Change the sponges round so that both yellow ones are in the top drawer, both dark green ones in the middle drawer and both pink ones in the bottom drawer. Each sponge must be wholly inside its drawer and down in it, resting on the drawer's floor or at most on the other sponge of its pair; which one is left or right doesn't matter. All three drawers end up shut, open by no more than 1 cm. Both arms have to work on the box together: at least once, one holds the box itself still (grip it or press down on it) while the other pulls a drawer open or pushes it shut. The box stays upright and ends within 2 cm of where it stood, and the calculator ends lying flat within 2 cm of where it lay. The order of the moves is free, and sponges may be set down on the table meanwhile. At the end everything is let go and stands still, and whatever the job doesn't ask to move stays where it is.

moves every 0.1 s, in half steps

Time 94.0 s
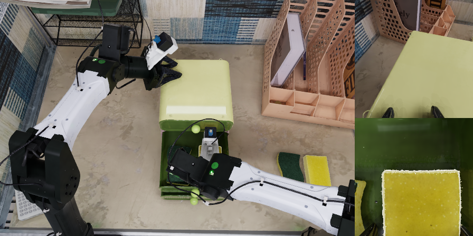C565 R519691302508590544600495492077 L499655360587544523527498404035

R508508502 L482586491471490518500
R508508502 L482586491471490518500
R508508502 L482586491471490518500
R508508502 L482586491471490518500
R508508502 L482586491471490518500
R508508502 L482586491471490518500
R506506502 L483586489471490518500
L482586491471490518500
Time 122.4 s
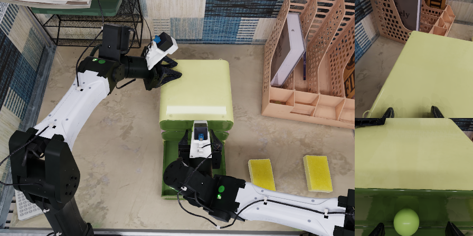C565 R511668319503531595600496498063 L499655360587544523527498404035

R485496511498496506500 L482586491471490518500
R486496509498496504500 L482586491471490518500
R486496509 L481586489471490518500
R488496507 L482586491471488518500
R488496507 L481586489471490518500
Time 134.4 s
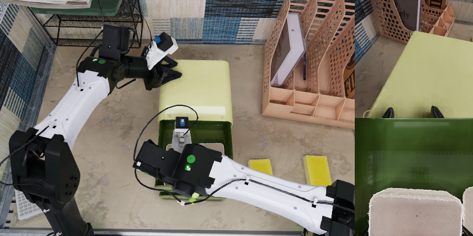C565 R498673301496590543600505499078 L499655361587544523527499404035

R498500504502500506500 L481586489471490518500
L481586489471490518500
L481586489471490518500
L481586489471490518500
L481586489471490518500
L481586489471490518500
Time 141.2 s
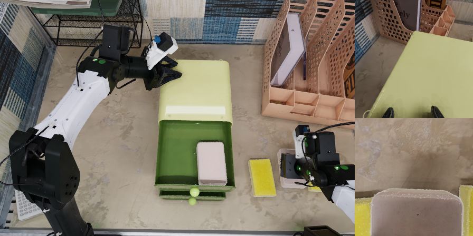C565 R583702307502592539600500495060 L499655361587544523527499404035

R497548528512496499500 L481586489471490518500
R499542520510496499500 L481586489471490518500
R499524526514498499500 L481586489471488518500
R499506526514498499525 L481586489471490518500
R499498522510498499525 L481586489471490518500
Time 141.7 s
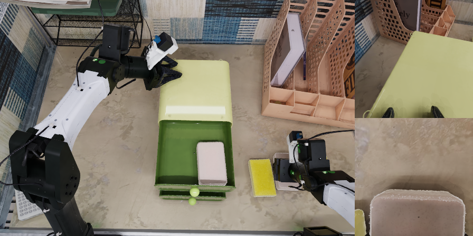C565 R583712307501591541600500497076 L499655361587544523527499404035

R499490518508498500515 L481586489471490518500
R501494510 L481586489471490518500
R500496508 L481586489471490518500
R500496506 L481586489471490518500
R500456506 L481586489471490518500
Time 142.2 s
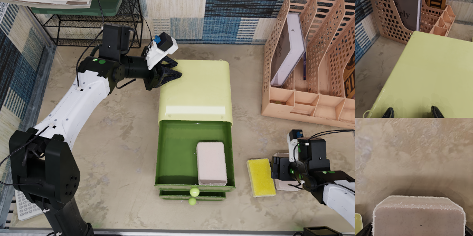C565 R583712309501590543600500497084 L499655361587544523527499404035

R500414504 L481586489471490518500
R478388495 L481586489471490518500
R455382488 L481586489471490518500
R434434461494498498500 L481586489471490518500
R435480447488502497500 L481586489471490518500
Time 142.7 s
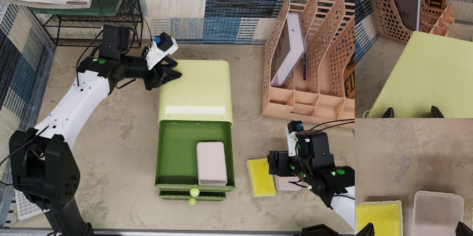C565 R574696308497588547600502503084 L499655361587544523527499404035

R447502451490508495500 L481586489471490518500
R472498471496512494500 L481586489471490518500
R483496481500514494500 L481586489471490518500
R485498487500514494500 L481586489471488518500
R479498485502508494500 L481586489471490518500
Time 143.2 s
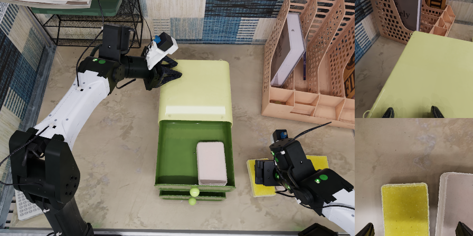C565 R564697302497590543600502502084 L499655361587544523527499404035

R483498489502508494500 L481586489471490518500
R490496493502508494500 L481586489471490518500
R494496494502508494500 L481586489471490518500
R494496494502506494500 L481586489471490518500
R494494494502506494500 L481586489471488518500
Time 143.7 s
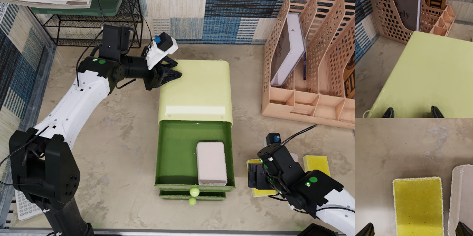C565 R560698300498591542600502501084 L499655361587544523527499404035

R492494496502506494500 L481586489471490518500
R496492498504506494500 L481586489471490518500
R500490502504504494500 L481586489471490518500
R504486504506504496500 L481586489471488518500
R506486506504504496500 L481586489471490518500
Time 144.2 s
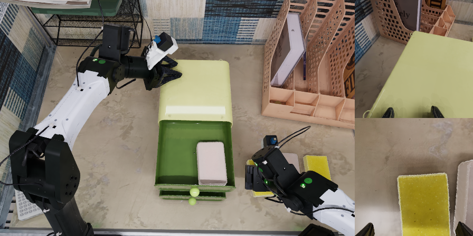C565 R559699299498591542600502500084 L499655361587544523527499404035

R506486504504502496500 L481586489471488518500
R504486504504502496500 L481586489471488518500
R506486504504502496500 L481586489471490518500
R506486504504502496500 L481586489471490518500
R506486504504502494500 L481586489471490518500
R504486504504502496500 L481586489471488518500
R506486506504502496500 L481586489471488518500
R504486506504502496500 L481586489471490518500
R504486506504502496500 L481586489471490518500
R504486506504502496500 L481586489471488518500
R504486506504502496500 L481586489471488518500
R504486506504502496500 L481586489471488518500
R504486506504502496500 L481586489471490518500
R500486506 L481586489471488518500
R498488506 L481586489471488518500
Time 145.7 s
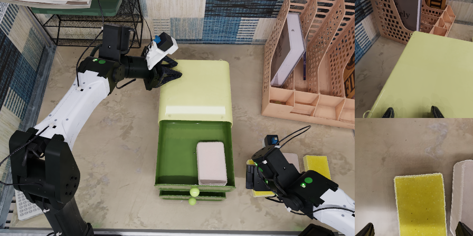C565 R560698299501591542600500499084 L499655361587544523527499404035

R498492504 L481586489471490518500
R498492504 L481586489469488518500
R498492504 L481586489469488518500
R498492504 L481586489471488518500
R496492504 L481586489471488518500
R496492504 L481586489469488518500
R496492504 L481586489469488518500
R498496504504492496500 L481586489469488518500
R500502502504484492500 L481586489469488518500
R502508502503476488500 L481586489469488518500
R504512500501472486500 L481586489471488518500
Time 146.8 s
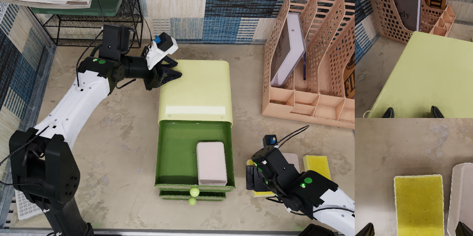C565 R560698299501590543600496504084 L499655361587544523527499404035

R504534500501476490500 L481586489469488518500
R504552498502484492500 L481586489469488518500
R502566500502490496500 L481586489469488518500
R498566504502494498500 L481586489469488518500
R496550508 L481586489469488518500
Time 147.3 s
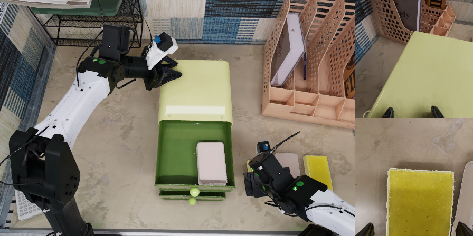C565 R561708297503591541599491512084 L499655361587544523527499404035

R496536506506498504500 L481586489469488518500
R496520506506498504495 L481586489469488518500
R498512506504498502495 L481586489469488518500
R500508504504498502490 L481586489469488518500
R502508502502498500490 L481586489469488518500
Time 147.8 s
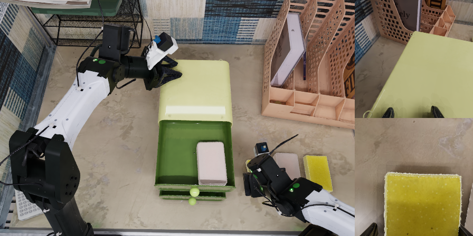C565 R560711298501590543599493512074 L499655361587544523527499404035

R504508498500498500490 L481586489469488518500
R506508498500498498490 L481586489469488518500
R506508498500498498490 L481586489469488518500
R504508496500498498490 L481586489469488518500
R504508498500498498490 L481586489469490518500
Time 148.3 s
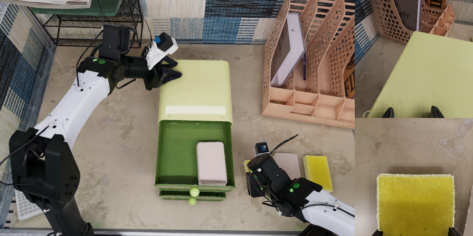C565 R560711298501590544599493512058 L499655361587544523527499404035

R506508498500498498490 L481586489469488518500
R506508498500498498490 L481586489471488518500
R506508498500498498495 L481586489469488518500
R506508498500498500495 L481586489469488518500
R504460496500498500495 L481586489469488518500
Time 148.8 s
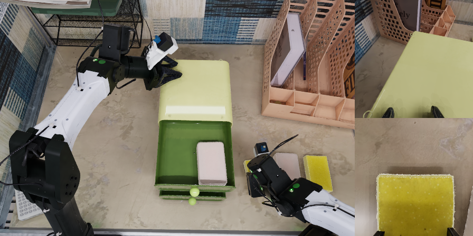C565 R560711298501590543599493513056 L499655361587544523527499404035

R502412494500498500505 L481586489469488518500
R498368494 L481586489469488518500
R498350492 L481586489469488518500
R507364476492500492500 L481586489469488518500
R516376465485500489500 L481586489469488518500
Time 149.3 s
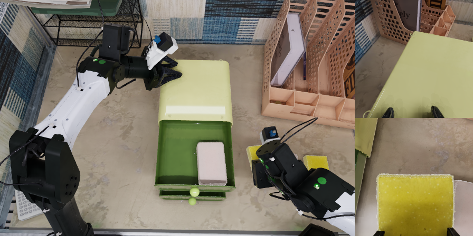C565 R557686301496587549599497514056 L499655361587544523527499404035

R518378465485502489500 L481586489471488518500
R516374467488502491500 L481586489471488518500
R500378470488504491500 L481586489469488518500
R484382471488504493500 L481586489469488518500
R455400476488508495500 L481586489469488518500
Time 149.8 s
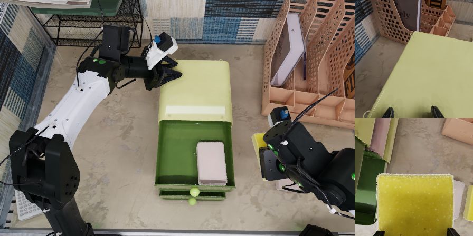C565 R554657300496588548599496514056 L499655361587543523526499404035

R433416481488512497500 L481586489469488518500
R425454486490514499500 L481586489469488518500
R429480490492516500500 L481586489469488518500
R435496491494518500500 L481586489469488518500
R458494494496516502500 L481586489469488518500
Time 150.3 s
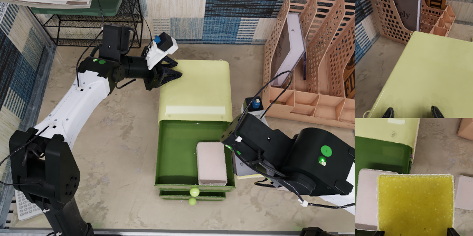C565 R536646298497590544599498512056 L499655361587543523526499404035

R448496501498516504500 L481586489469488518500
R442502503500514504500 L481586489469488518500
R424504504500512506500 L481586489469488518500
R440508503500510504500 L481586489469488518500
R440506505500512504500 L481586489469488518500
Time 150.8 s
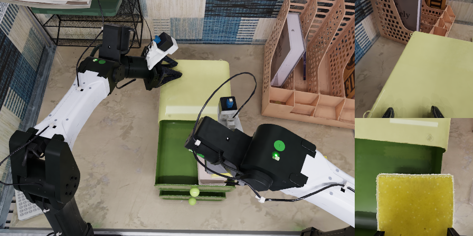C565 R523647299497590542600500507056 L499655361587543523526499404035

R432502507502512506500 L481586489469488518500
R420502508502512508500 L481586489469488518500
R438508503502510504500 L481586489469490518500
R452508502500510502500 L481586489469488518500
R460502502502508502500 L481586489469488518500
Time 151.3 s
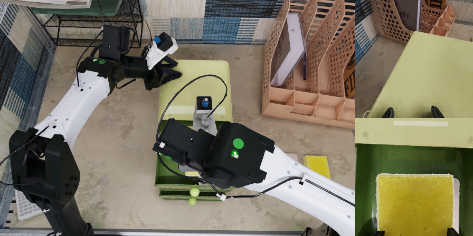C565 R508648300495590543600505501056 L499655361587543523526499404035

R460500504502508502500 L481586489469488518500
R468506502 L481586489469488518500
R474508501500504498500 L481586489469488518500
R482506499 L481586489469488518500
R484504499500504498500 L481586489469488518500
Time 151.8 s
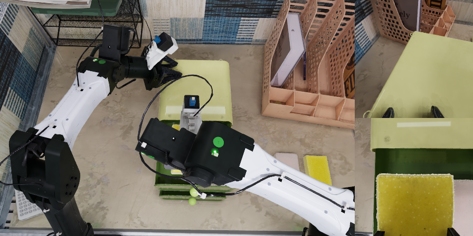C565 R501648301493590544600508499056 L499655361587543523526499404035

R486504499 L481586489469488518500
R486506499 L481586489469488518500
R486508499500504498500 L481586489469488518500
R490506499 L481586489469490518500
R496506498 L481586489469488518500
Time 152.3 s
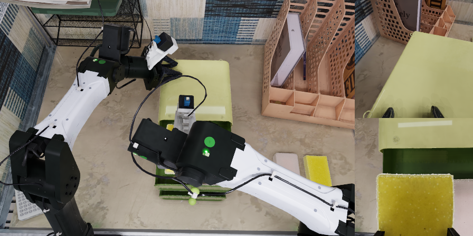C565 R498648301493590544600509498056 L499655361587543523526499404035

R498504498 L481586489469488518500
R500504498 L481586489469488518500
R500504498 L481586489469488518500
R500504498 L481586489469488518500
R500506498 L481586489469488518500
R500506498 L481586489469488518500
R500506498 L481586489469488518500
R500506498 L481586489469488518500
R500506498 L481586489469488518500
R500506498 L481586489469488518500
R500506498 L481586489469488518500
R500506498 L481586489469488518500
R500506498 L481586489469488518500
R500506498 L481586489469488518500
R500506500 L481586489469488518500
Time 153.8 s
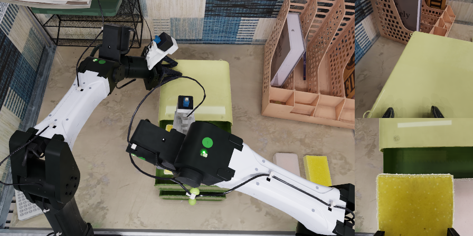C565 R498649301494590544600508497056 L499655361587543523527499404035

L481586489469488518500
L481586489469488518500
L481586489469488518500
L481586489469488518500
R494526508 L481586489469488518500
R489556515 L481586489469488518500
R487570519 L481586489469490518500
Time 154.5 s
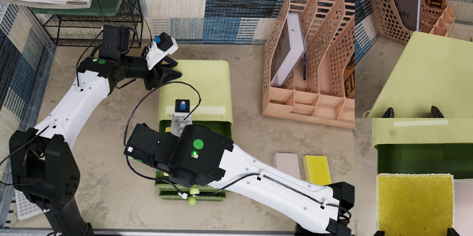C565 R497653301497590543600505497055 L499655361587543523527499404035

R489568517 L481586489469488518500
R487556517505500512500 L481586489469488518500
R493558512505500514500 L481586489469488518500
R495556512505500514500 L481586489469488518500
R499538510505500516500 L481586489469488518500
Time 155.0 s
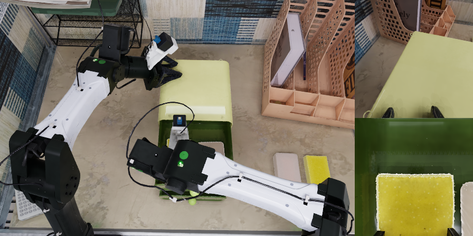C565 R497672301500590543600501497055 L499655361587543523527499404035

R503522510505500516500 L481586489469488518500
R502516504501498512517 L481586489469488518500
R502516504498498506517 L481586489469488518500
R502514504498498502512 L481586489469490518500
R504510502 L481586489469488518500
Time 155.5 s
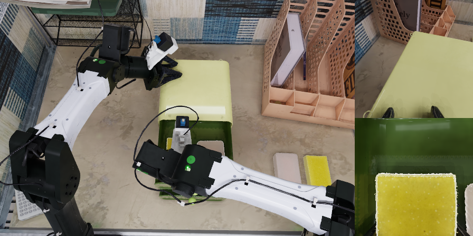C565 R497673302495589545600507497072 L499655361587543523526499404035

R506510502 L481586489469488518500
R506510502 L481586489469488518500
R512494497 L481586489469488518500
R518476491 L481586489469488518500
R520450491 L481586489469488518500
R520424491 L481586489469490518500
R518392495 L481586489469488518500
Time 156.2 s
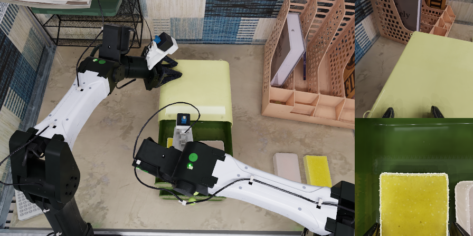C565 R498667301495589545600506497072 L499655361587543523527499404035

R520380493 L481586489469488518500
R552408493496500492500 L481586489469488518500
R576452492493500478500 L481586489469488518500
R588494491490500470500 L481586489469488518500
R586500496493500472506 L481586489469488518500
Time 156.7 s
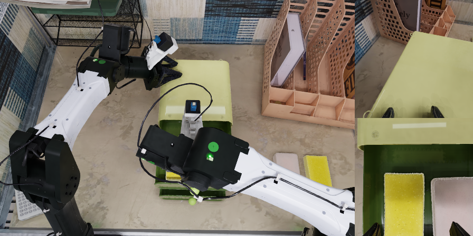C565 R504652301498590545600503497073 L499655361587543523527499404035

R574496500497498480506 L481586489469488518500
R568494500499498484500 L481586489469488518500
R560494499499498488500 L481586489469488518500
R550494501499498490500 L481586489469488518500
R542494502500498492500 L481586489469490518500
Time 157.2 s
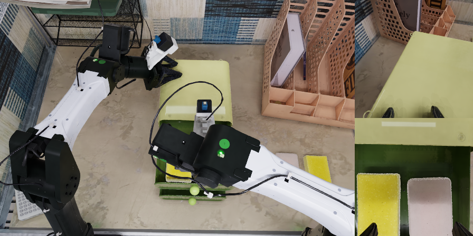C565 R512653301505590544600496497077 L499655361587543523527499404035

R540496502500500492500 L481586489469488518500
R540496500500500492500 L481586489469488518500
R540496500500500492500 L481586489469488518500
R536494500 L481586489469488518500
R530494500 L481586489469490518500
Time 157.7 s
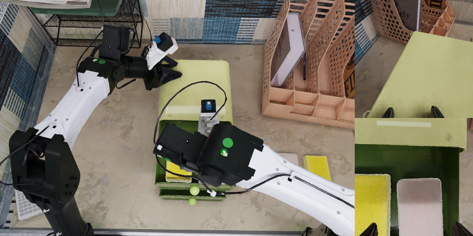C565 R515653301509590544600492497077 L499655361587543523527499404035

R526494501 L481586489469488518500
R524494501 L481586489469488518500
R522494501 L481586489469488518500
R522494501 L481586489469488518500
R522492499 L481586489469488518500
R522492499 L481586489469488518500
R520492499 L481586489469488518500
R520494501 L481586489469490518500
R520492501 L481586489469488518500
R520492501 L481586489469488518500
R520494501 L481586489469488518500
R520492501 L481586489469488518500
R520492501 L481586489469490518500
R520492499 L481586489469488518500
R520494499 L481586489469488518500
R520494499 L481586489469488518500
R520492501 L481586489469488518500
R520492501 L481586489469488518500
R520492499 L481586489469488518500
R520492501 L481586489469488518500
R520492501 L481586489469488518500
R520492499 L481586489469488518500
R520492499 L481586489469488518500
R520492501 L481586489469488518500
R509514510 L481586489469488518500
R499536518 L481586489469488518500
R499548516 L481586489469488518500
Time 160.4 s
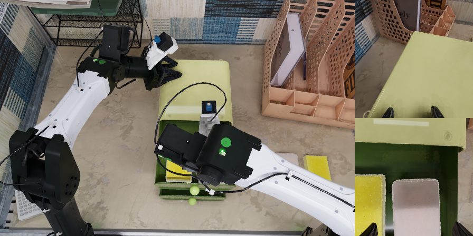C565 R516655301511590543599489497077 L499655361587543523527499404035

R499548514 L481586489469488518500
R503542510 L481586489469488518500
R506534508 L481586489469488518500
R508524508504500506500 L481586489469488518500
R508518506504500508500 L481586489469488518500
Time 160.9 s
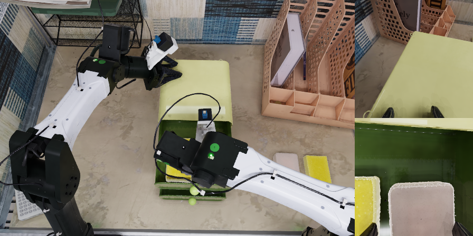C565 R516666302513590542599487497077 L499655361587543523527499404035

R508516506504500508500 L481586489469488518500
R508518506502500508500 L481586489469488518500
R506510508502500506500 L481586489469488518500
R508508506502500506500 L481586489469488518500
R510508503 L481586489469490518500
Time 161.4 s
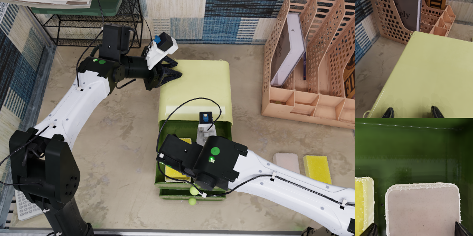C565 R517670302512590543599488497077 L499655361587543523527499404035

R512514503 L481586489469488518500
R512516501 L481586489469488518500
R512520501 L481586489469488518500
R510514501 L481586489469490518500
R508506502 L481586489469488518500
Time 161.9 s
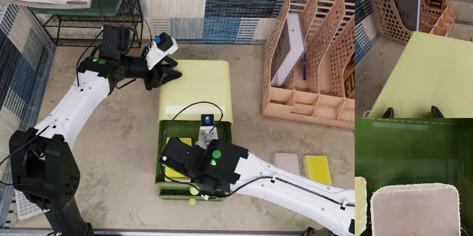C565 R518672302511589544599489497077 L499655361587543523527499404035

R508504502 L481586489469488518500
R508504502 L481586489469488518500
R508504500 L481586489469488518500
R510504499 L481586489469490518500
R510504499 L481586489469488518500
R510504499 L481586489469488518500
R510504499 L481586489469488518500
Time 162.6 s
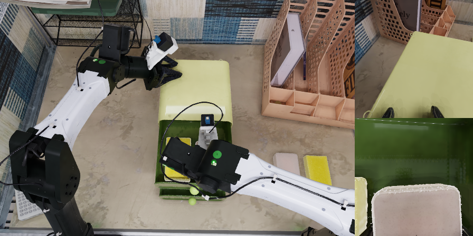C565 R517672302511589544599490497077 L499655361587543523527499404035

R510504499 L481586489469488518500
R508504500 L481586489469488518500
R506502498 L481586489469490518500
R504502496 L481586489469488518500
R504502496 L481586489469488518500
R504502496 L481586489469488518500
R504502496 L481586489469488518500
R504502496 L481586489469488518500
R504502496 L481586489469488518500
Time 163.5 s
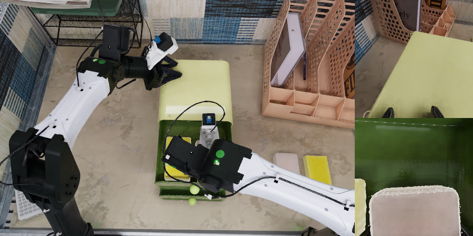C565 R518673303509589545600491497077 L499655361587543523527499404035

R504502496 L481586489469488518500
R504502496 L481586489469488518500
R502502496 L481586489469488518500
R502502496 L481586489469488518500
R502502496 L481586489469488518500
R502502496 L481586489469488518500
R502502496 L481586489469488518500
R502502496 L481586489469488518500
R502502496498498498495 L481586489469488518500
R502502496498498498495 L481586489469488518500
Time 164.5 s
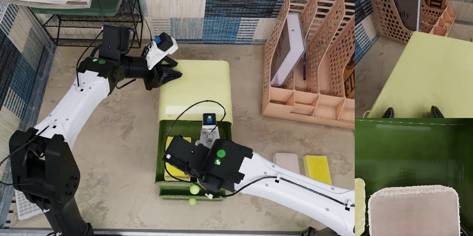C565 R518673303509589544600491497075 L499655361587543523527499404035

R502502496498498498490 L481586489469488518500
R504502498500500498490 L481586489469488518500
R504502498500500498490 L481586489469488518500
R504500498500500498490 L481586489469490518500
R502500498500500498490 L481586489469488518500
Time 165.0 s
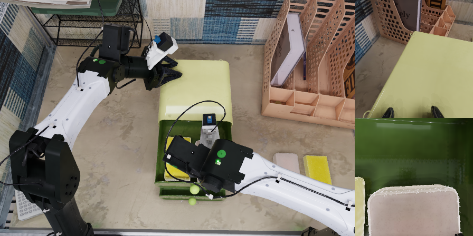C565 R518673303509589544600491498062 L499655361587543523527499404035

R502500498500500498490 L481586489469488518500
R502500498500500498495 L481586489469488518500
R502500498500500498495 L481586489469488518500
R504478494500500498495 L481586489469488518500
R508456492500500498505 L481586489469488518500
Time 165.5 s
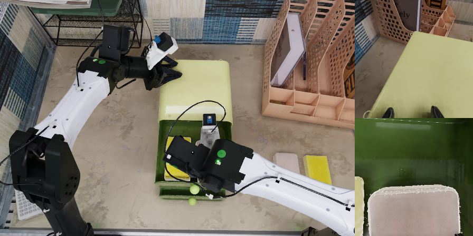C565 R519672302510590543599490498062 L499655361587543523527499404035

R509424489 L481586489469488518500
R502398492504502506500 L481586489469490518500
R499374486509502512500 L481586489469488518500
R503366476513500515500 L481586489469488518500
R533388474511500513500 L481586489469488518500
